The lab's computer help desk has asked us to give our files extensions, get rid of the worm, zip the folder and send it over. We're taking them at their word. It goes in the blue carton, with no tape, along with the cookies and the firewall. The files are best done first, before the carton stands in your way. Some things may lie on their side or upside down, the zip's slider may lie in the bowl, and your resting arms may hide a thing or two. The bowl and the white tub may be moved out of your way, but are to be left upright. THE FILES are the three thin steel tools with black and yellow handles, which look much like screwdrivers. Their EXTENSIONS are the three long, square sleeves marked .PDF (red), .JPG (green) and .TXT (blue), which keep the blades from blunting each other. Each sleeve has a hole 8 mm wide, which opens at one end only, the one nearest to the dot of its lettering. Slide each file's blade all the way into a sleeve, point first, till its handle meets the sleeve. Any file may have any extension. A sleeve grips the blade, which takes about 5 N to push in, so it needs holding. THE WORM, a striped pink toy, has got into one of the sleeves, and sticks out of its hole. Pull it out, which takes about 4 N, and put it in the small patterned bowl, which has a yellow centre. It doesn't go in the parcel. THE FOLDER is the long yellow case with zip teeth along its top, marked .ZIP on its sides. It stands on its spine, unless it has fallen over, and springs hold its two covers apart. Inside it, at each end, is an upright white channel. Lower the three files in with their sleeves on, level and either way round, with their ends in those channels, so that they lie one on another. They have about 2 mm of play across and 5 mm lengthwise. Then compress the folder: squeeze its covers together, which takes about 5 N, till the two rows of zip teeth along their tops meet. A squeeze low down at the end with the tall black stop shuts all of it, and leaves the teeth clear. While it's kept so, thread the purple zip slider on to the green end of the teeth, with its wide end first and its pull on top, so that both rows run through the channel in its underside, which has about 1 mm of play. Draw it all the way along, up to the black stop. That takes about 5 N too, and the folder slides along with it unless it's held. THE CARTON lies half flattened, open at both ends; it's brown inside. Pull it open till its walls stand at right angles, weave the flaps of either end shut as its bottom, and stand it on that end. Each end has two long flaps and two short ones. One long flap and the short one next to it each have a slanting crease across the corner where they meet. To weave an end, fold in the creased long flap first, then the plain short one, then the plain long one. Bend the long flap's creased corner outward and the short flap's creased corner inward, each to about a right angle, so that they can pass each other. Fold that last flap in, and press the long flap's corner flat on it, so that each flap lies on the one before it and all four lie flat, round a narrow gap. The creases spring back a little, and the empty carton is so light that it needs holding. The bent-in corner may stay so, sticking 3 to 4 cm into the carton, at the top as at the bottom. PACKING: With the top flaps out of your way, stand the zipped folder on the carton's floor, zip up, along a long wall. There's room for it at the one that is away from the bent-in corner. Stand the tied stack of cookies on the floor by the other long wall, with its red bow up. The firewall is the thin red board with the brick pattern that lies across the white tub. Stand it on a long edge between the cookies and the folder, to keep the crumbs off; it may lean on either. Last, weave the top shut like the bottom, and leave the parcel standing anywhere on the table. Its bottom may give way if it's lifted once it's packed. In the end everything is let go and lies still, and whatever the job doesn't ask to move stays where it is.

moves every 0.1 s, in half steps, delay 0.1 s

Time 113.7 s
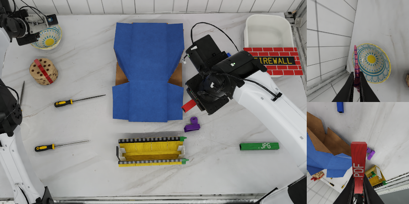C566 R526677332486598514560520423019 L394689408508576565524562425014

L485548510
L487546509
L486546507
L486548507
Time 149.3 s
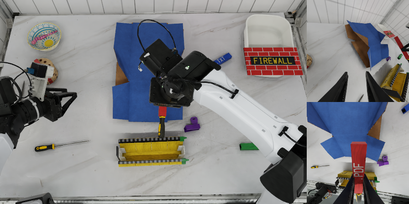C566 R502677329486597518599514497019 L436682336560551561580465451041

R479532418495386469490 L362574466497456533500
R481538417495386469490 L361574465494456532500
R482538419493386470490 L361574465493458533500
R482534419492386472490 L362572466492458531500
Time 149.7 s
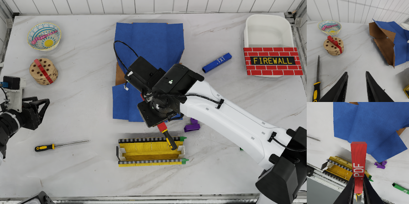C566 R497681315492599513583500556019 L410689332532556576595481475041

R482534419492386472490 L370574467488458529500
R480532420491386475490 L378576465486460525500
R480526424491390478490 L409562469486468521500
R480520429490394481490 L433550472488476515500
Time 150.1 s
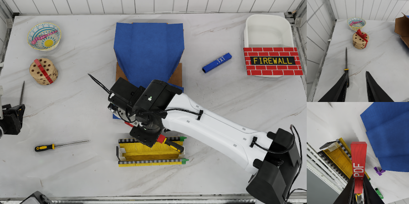C566 R495687303498600508541494591019 L389696330507559580600494495041

R490514442490414485490 L467540477489486510500
R497510452491434487490 L485536476488490504500
R507506467491460491490 L498536474488492499500
R510502477492476493490 L504538473486494496500
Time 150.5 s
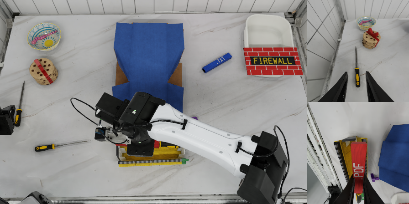C566 R492689297501600506502494600019 L382696330499559581600501501041

R510502481492486493490 L504540473486494496500
R510502481492492493490 L506540472486494496500
R510502481493494495490 L506540472486494494500
R510502481493496495490 L506540472486494494500
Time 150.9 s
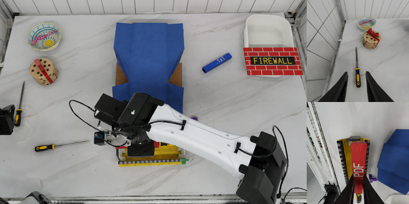C566 R492689297501600506496494600019 L382696330498559581600502501041

R510502481493496495490 L506540472486494494500
R512502480493496495490 L506540472486492494500
R512502480493496495490 L506540472486492494500
R512502480492496493490 L506540472486492494500
R512502480492496493490 L506540472487494493500
R512502480492496493490 L507540471487494493500
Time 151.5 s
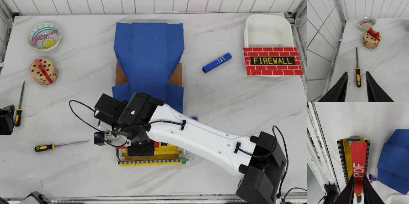C566 R492689297501600506495494600019 L382696330498559581600503501041

R510502481493496495490 L507540471487494493500
R510502481493496495490 L508540473486494491500
R510502481493496495490 L508538473487494493500
R510502481493496495490 L508538473487494493500
R510502481493496495490 L508538473487494493500
R511502483493496495490 L508538473487494493500
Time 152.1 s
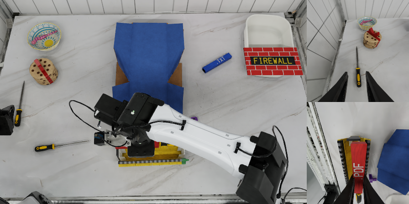C566 R492689297501600506495494600019 L382696330497559581600503501041

R509502484493498495490 L508538473487494493500
R509502486494498497490 L506532477487494493500
R509502486495498496490 L501518486491496496500
R507502487495498496490 L502510490494498497500
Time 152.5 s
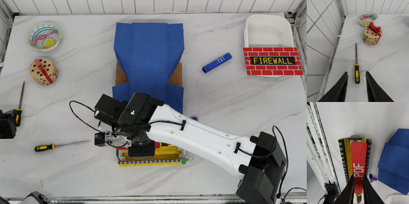C566 R493689296502600505495495600019 L383700327497562579600501503041

R507502487495498496490 L501508493
R507502487495498496490 L502506495
R507502487495498496490 L502506495
R507502487495498496490 L502506495
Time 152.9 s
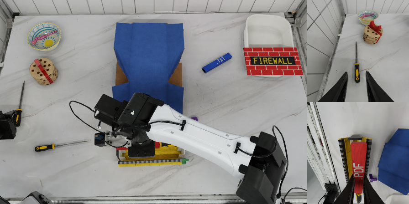C566 R493689296502600505495495600019 L383700327497562578600500503041

R505502488 L503504496
R504502491 L503504496
R503502496 L503506496
L503504496
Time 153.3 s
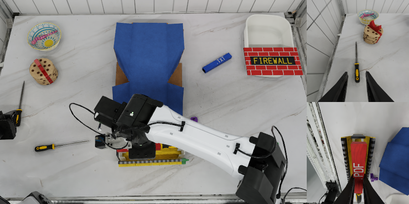C566 R494689295504600504494496600019 L383700327497562578600500503041

L503504496
L503504496
L503504496
L503504496
L501504497
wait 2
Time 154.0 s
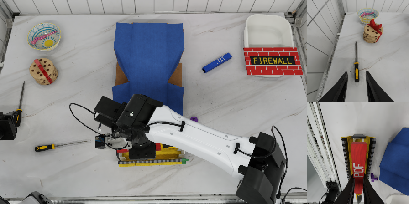C566 R494689295503600503494497600019 L383701326498563577600500503041

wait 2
R502508499
R503514501
R504524500
R504528500
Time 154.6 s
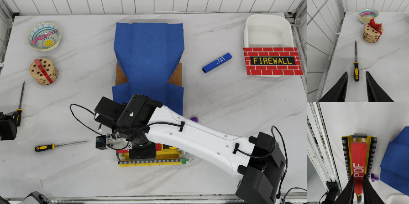C566 R494689294504600503493497600019 L383701326498564577600499503041

R499524503501502502490
R496518505
R494516506
R496518505
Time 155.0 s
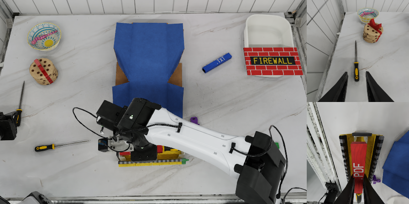C566 R495694294506600502493498600019 L383701326498564577600500503041

R496518505
R496518505
R497514504
R497508504
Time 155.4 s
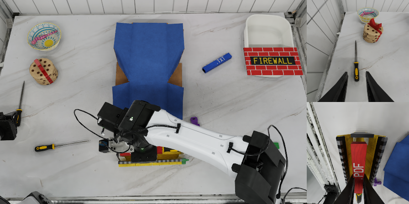C566 R495696294506600502493498600019 L383701326498564577600499503041

R497504504
R497502504
R499502503
hold
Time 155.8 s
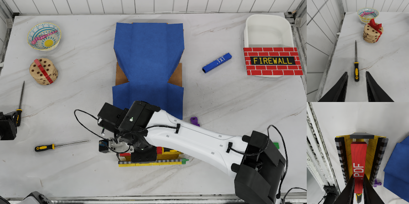C566 R495697294505600502493498600019 L383701326498564577600500503041

hold
hold
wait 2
R499498503
R499496503
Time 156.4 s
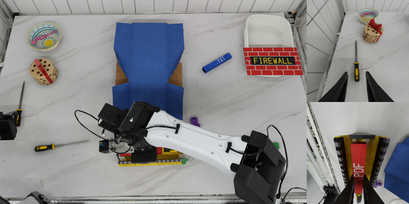C566 R495697294505600502493498600019 L383701326498564577600500503041

R498496501
R500496500
R500496500
R499494503
R497490504500504500490
R497490504
R497490504
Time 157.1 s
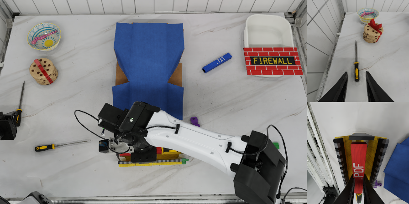C566 R494697294505600503494498600019 L383701326498564577600500503041

R496492505
R496492502
R496492502
R497492504
R497492504
R496492502
R496492502
R497492504
R497492504
R496492502
R497492504
R497492504
R496492502
R497496504
R496498505
R496502505
R496504505
R497510504
R498516505
R500522504
R500528504
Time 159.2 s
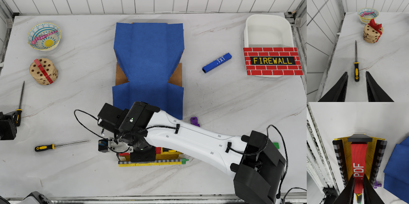C566 R494698294504600503494497600019 L383701326498564577600500503041

R500532504
R498532505
R498530505
R498528505
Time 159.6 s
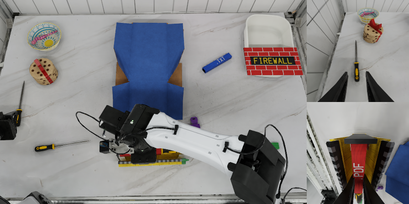C566 R494701294504600503494497600019 L383701326498564577600500503041

R498528505
R498528505
R497528504
R497526504
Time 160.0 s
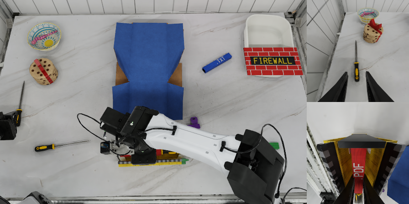C566 R494704294504600503494497600019 L383701326498564577600500503041

R497522504
R497516504
R500514504
R500512504
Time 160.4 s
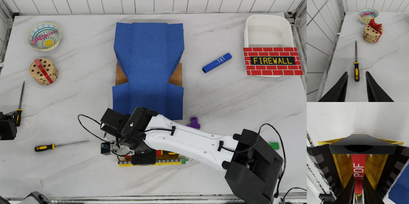C566 R494705294504600503494497600019 L383701326498564577600500503041

R497512504
R497510504
R499510503
R500510504
R500510504
R498510505
R500510504
R499510503
R499510503
R498510505501500497514
R500510504501500497506
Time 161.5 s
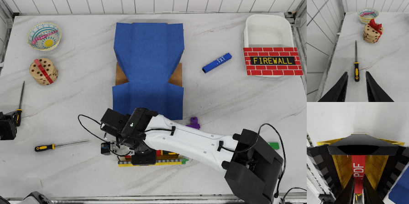C566 R494706294504600503494497600019 L383701326498564577600500503041

R500510504
R499510503
R499510503
R499510503
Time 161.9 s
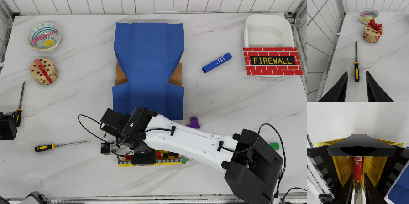C566 R494706294504600503494497600025 L383701326498564577600500503041

R502510504
R502510504
R502510504
R501510502
R501510502
R501508502
R500506504
R500506504
R499506503
R499506503
R499504503
R500504504
R500504504
R499504503
R499504503
R500504504
R500482504
R499458503
R511420503
R524390503
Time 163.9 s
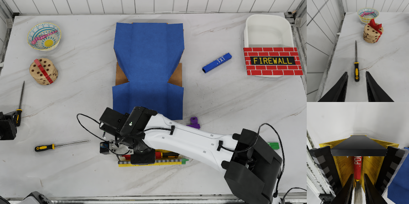C566 R493704295504600503494497600025 L383701326498564577600500503041

R567398503
R605408506
R636428505
R647446504
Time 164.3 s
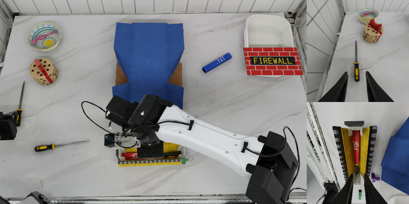C566 R501691296503600503496497600025 L383701326498564577600500503041

R644466503
R641476505499494498500
R641484505499494498500
R638488504500492500500
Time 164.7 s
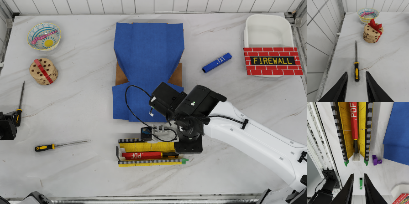C566 R525686298504600503499497600025 L383701326498564577600500503041

R635492503500490500500
R634492501500488500500
R634498501499488498500
R634502501499486498500
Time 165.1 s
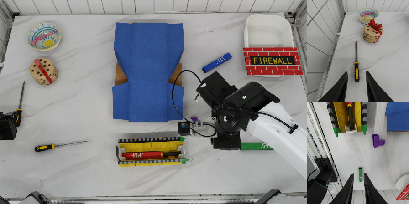C566 R548685300504600503502497600025 L383701326498564577600500503041

R630518502499484498500
R624532504497482499500
R611546505500480500500
R599552507503480501500
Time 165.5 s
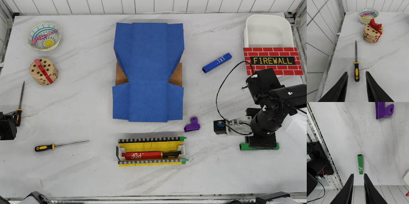C566 R570689300504600500505499600025 L383701326498564577600500503041

R578548506505480502500
R563540508507482501500
R541528510507482501500
R529520507504486500500
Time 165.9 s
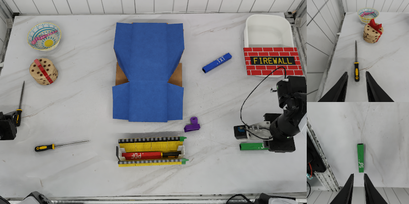C566 R584697300503600500502500600025 L383701326498564577600500503041

R514510506503488501500
R505506502501492502500
hold
R498502496
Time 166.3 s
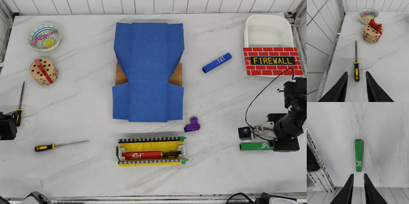C566 R587699302504600503497497600025 L383701326498564577600500503041

R500500496
R499500494
R499502494
R497500495
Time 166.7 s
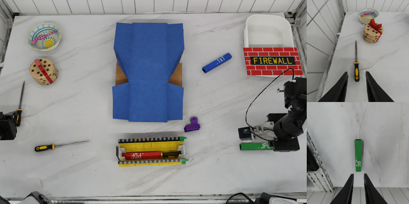C566 R587699302503600504497497600025 L383701326498564577600500503041

R499500494
R499500494
R499500494
R499502494
R497502495
R497500495
R497500495
R500520496496500502517 L499508503500498500500
R501540497498500501517 L498518505
R501556497498500501509 L499536512500494500500
R502558504 L500548513500492500500
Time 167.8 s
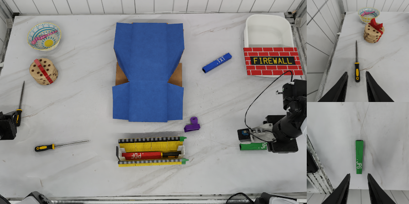C566 R587703301503600502497498600041 L382702327497564577600500504041

R503538510 L503540510500492500500
R504530512 L503532510503494501500
R504528512 L499524512506494503500
R501532506 L504530512
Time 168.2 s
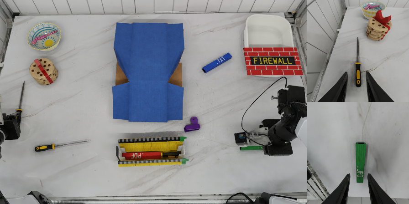C566 R587710301503600502497498600041 L381708328495564576600500507041

R500530504 L506530508
R500524504 L506520508
R500518504 L504516507
R501516502 L507518505
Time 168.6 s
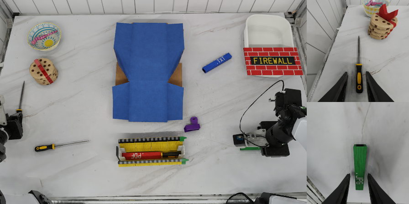C566 R587714301503600502497498600041 L381712329493564577600500508041

R501514502 L510522502
R500508500 L512522501
R500506500 L512520501
L512516501
